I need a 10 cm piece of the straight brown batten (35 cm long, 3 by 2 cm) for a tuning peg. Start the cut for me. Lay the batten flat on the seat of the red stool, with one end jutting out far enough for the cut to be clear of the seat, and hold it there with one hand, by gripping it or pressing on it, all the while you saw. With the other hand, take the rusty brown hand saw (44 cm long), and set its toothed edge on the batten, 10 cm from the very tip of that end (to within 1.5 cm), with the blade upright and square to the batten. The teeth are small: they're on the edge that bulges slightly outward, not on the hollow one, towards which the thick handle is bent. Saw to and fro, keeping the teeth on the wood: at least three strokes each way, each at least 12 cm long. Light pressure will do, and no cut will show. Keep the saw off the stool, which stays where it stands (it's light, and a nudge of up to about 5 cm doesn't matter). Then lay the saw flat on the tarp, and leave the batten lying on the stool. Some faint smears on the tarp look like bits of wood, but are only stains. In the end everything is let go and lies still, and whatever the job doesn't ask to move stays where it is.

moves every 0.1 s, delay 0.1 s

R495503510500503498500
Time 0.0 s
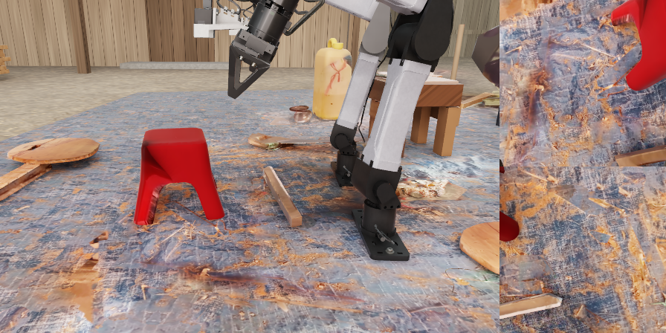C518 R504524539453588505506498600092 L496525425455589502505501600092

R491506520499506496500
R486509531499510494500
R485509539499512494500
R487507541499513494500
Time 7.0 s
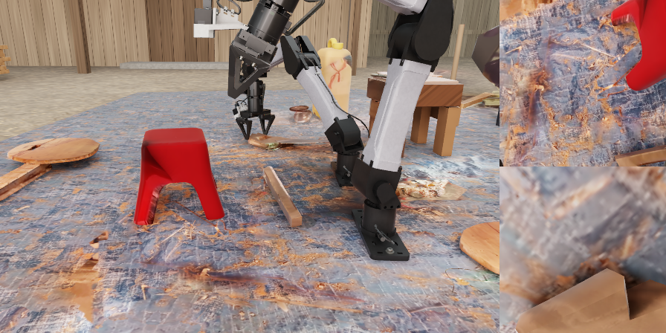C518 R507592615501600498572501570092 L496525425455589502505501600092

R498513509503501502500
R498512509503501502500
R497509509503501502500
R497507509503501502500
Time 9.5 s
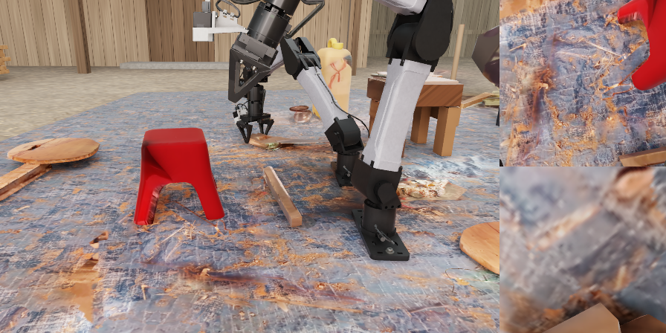C518 R506597618499600501573500569084 L496526423455589501504501600092

R484455485510490500490 L502513474500507504500
R481447481512485501490 L503510476500509506500
R481439482514482503490 L503511476500510507500
R487441486514483503490 L504512478500509506500
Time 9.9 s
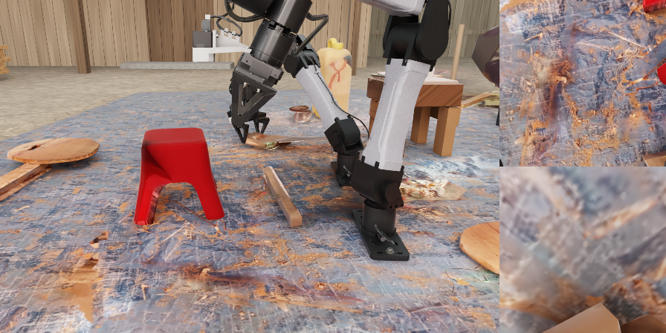C518 R502594612501600504567496574084 L498534410457590501503500600092

R488441484515482503490 L506512477500509506500
R488444481515481502490 L506512477500509506500
R490450481514482501490 L507512479500508505500
R488450478514481502490 L508515478500508505500
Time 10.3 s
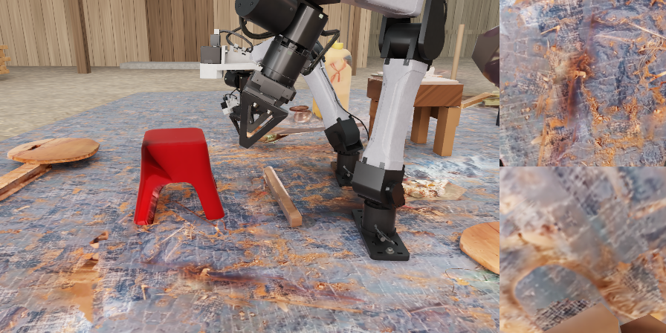C518 R499585606499599511555491583084 L502540399455589501504501600092

R489450476514481502490 L509518477501509504500
R491452478514483502490 L508518479501508504500
R491452475515482503490 L510519478502509503500
R491452473515481503490 L512520478502509504500
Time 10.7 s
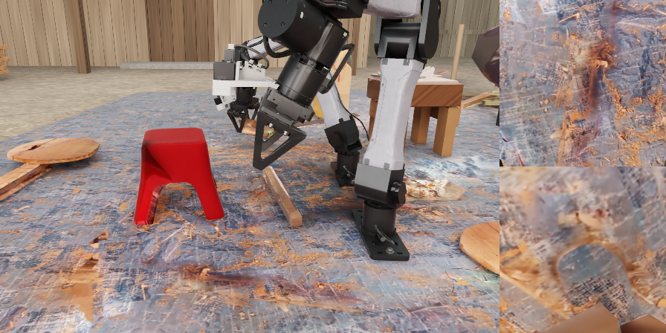C518 R496579597498599516541486590084 L506545390454589501506502600092

R493455475514483503490 L512518480502508504500
R492455473514482503490 L514520481502508504500
R494456470514481502490 L515520482502509504500
R496459473514483502490 L514518484502508504500
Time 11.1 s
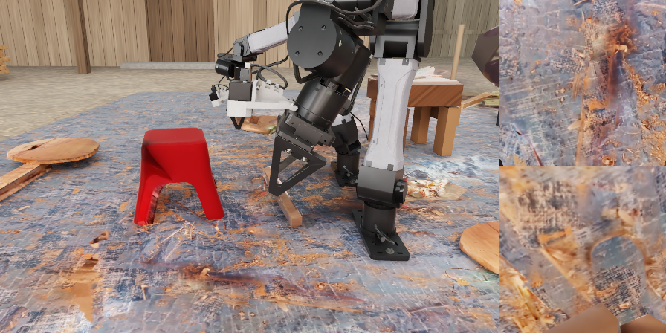C518 R495574587495598521526481595084 L512550381453588502508502600092

R496459473513483503490 L515519486502508504500
R497461476513485504490 L514516489502508504500
R499463479512486504490 L514515491503507504500
R498465482512487504490 L511514493503507504500
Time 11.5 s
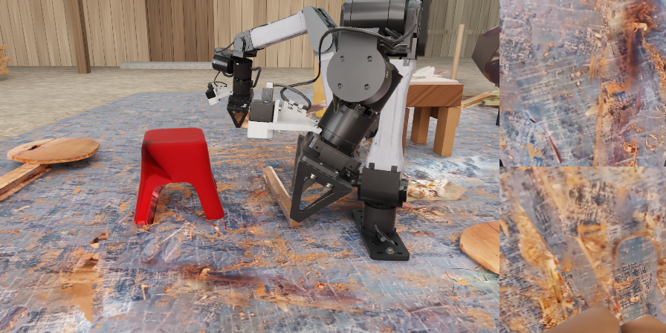C518 R493569577493597525512476596084 L518556373453588503511503599092

R498468490511490504490 L505510499504506504500
R499470492510492504490 L503508502504506504500
R500472493509493505490 L503507504504505504500
R500473492508493505490 L504506503504504504500
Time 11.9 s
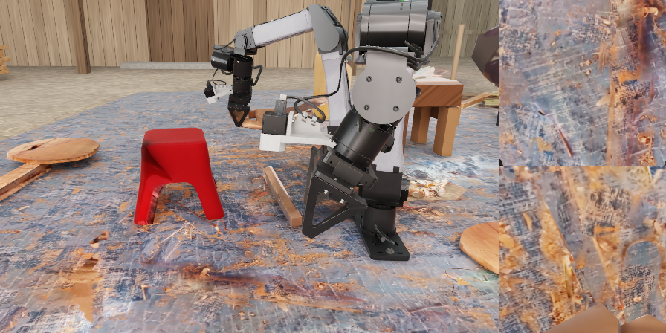C518 R493567572491596526504474597084 L522558369452588504514504599092

R499472492508493505490 L503506503505504504500
R497472493508493506490 L503507504505504504500
R498472492508494505490 L502506504505504504500
R499473492508494505490 L503505505505503504500
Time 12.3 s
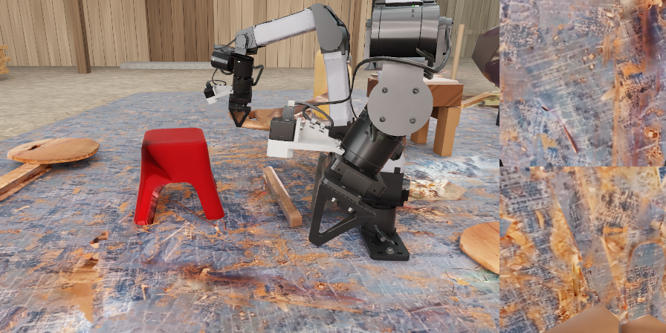C518 R493567569490596526501474597084 L524560368452587504516504599092

R499473495507494506490 L501504506505503504500
R500473498507496505490 L499503507505503504500
R500474500507496505490 L498502508505502504500
R500474501507497505490 L497501509505502504500
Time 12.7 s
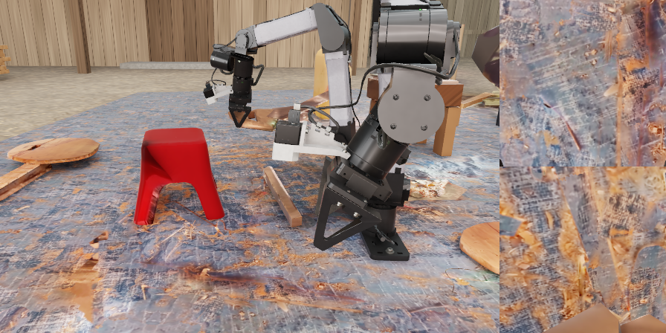C518 R493567567489596526499474596084 L525561367451587504517504599092

R500474501507497505490 L497502509505502503500
R500474501507497505490 L498502509505502503500
R500476501507497505490 L498502508505501503500
R500481501505498504490 L500502508505500502500
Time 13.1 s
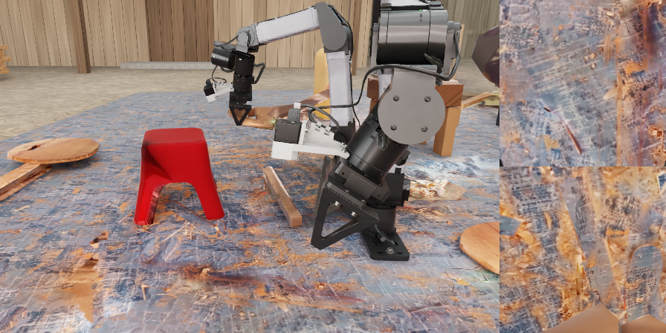C518 R493564567487595528498471596084 L524561367450586505518504598092

R500489502503499502490 L500502507504500501500
R499497502 L501501506503500500500
R498500501 L501500504
R498500501 L501500502
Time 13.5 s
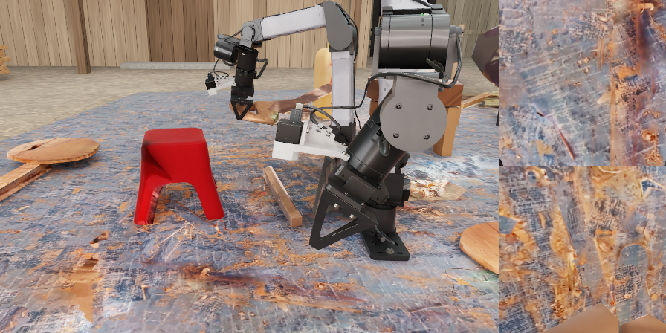C518 R493560567484594531497468595084 L524561368448585508518502598092

R497500501
R497500501
R497500501
R498500501
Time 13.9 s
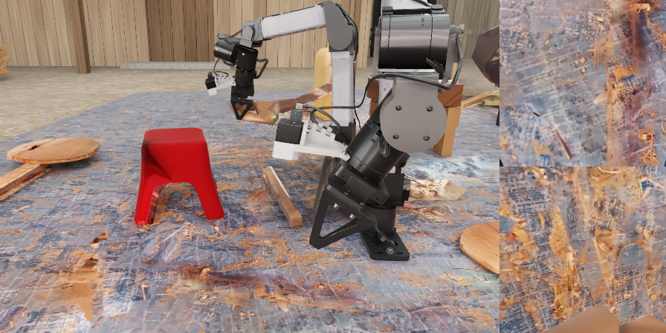C518 R493560567484594531497468595084 L524561369448585509518501598092

R498501501
R499502500
R499502500
R500503500
R500503500
R500503500
R500503500
R500503500
R500502500
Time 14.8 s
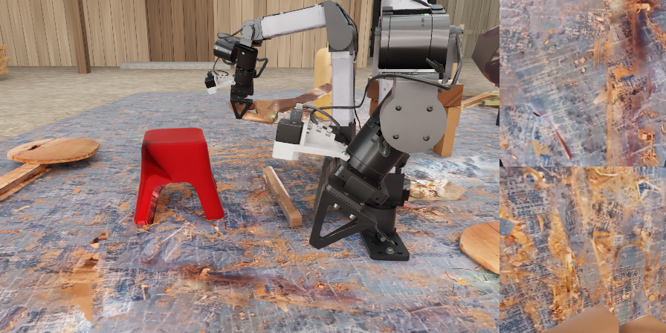C518 R493559567483593532498467595084 L524561369448585509518501598092

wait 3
R500500489500496499490
R501499479501492498490
R502496466502486498490
R506492458504483498490
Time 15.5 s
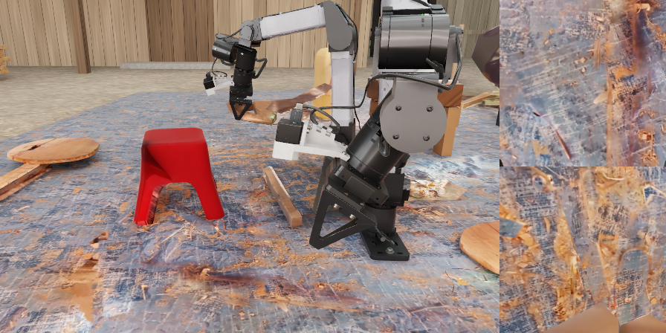C518 R491560564483594531493468594084 L524561369448585509518501598092

R511489462505485498490
R514485462506485499490
R514484463506485500490
R515488466505486499490
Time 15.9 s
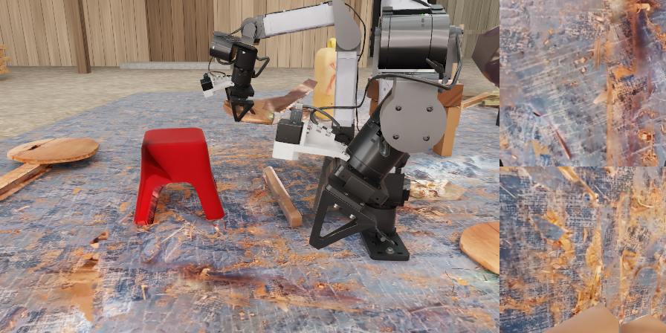C518 R490557550478593530476465591084 L524561369448585509518501598092

R515489465505485499490
R515489464505485499490
R516490468505486499490
R516490466505485500490
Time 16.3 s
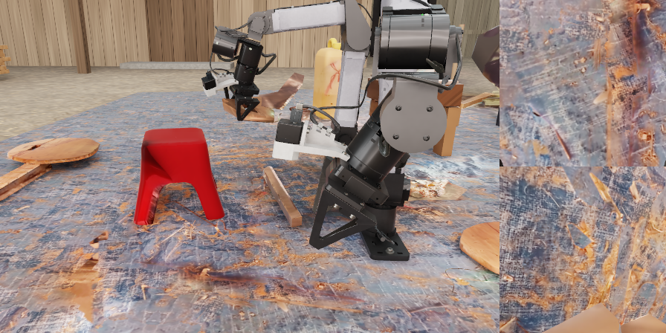C518 R491555539473592528462463585084 L524561369448585509518501598092

R516490466505484500490
R516491470505486500490
R515491469504485500490
R515491468505485500490
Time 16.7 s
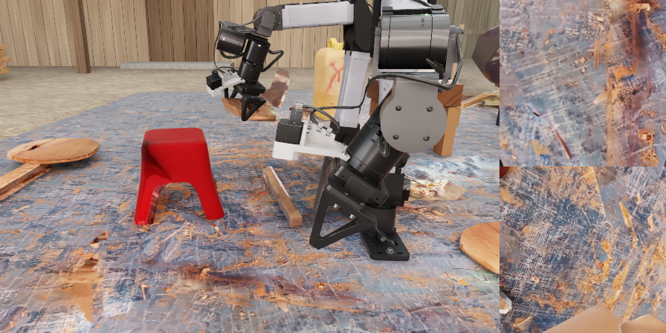C518 R492552524468591525446461574084 L524561369448585509518501598092

R514490472505486500490
R513488470504485501490
R512485470504484502490
R510484473503486503490
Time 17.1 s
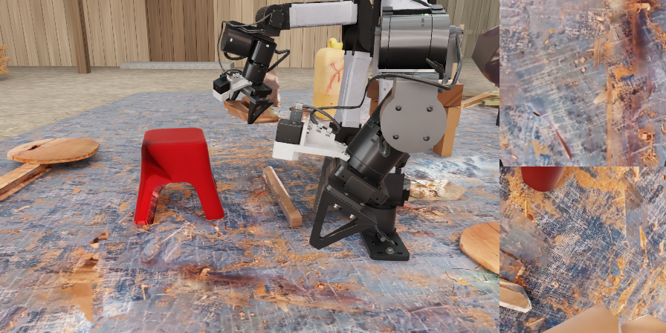C518 R495552512466592521433461563084 L524561369448585509518501598092

R509482470503484504490
R508482468503484504490
R508483473503485504490
R507485471503484503490
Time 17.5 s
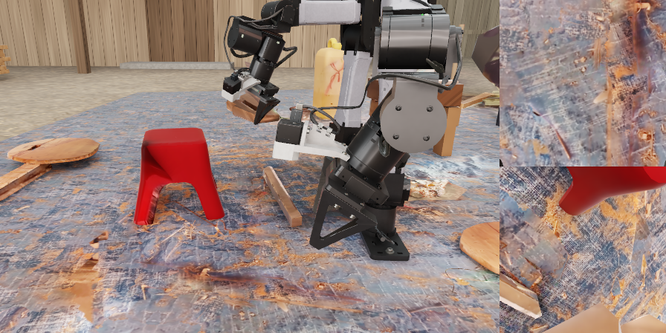C518 R498549500462591515423459549084 L524561369448585509518501598092

R507487469504484502490
R506490473504485502490
R505492469505484502490
R505494468505483501490
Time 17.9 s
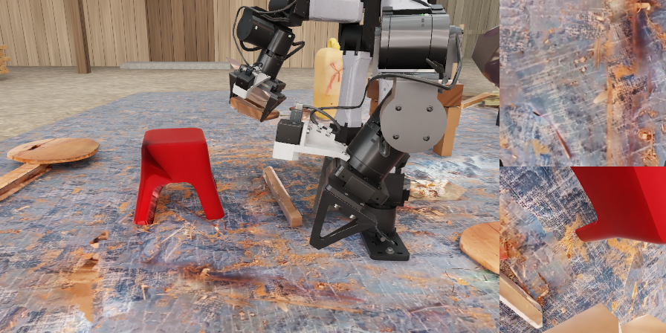C518 R500546488458590509416458534084 L524561369448585509518501598092

R503493472505485502490
R504493469504484502490
R505493467505483502490
R504493472504485502490
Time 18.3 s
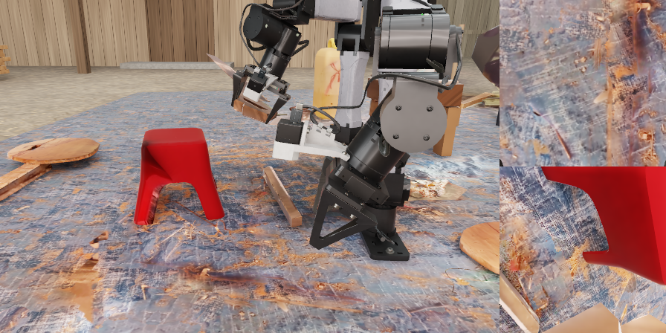C518 R502545479457590505412457520084 L524561369448585509518501598092

R504494469504483503490
R505494468505482503490
R503494472504485503490
R504495467504483503490
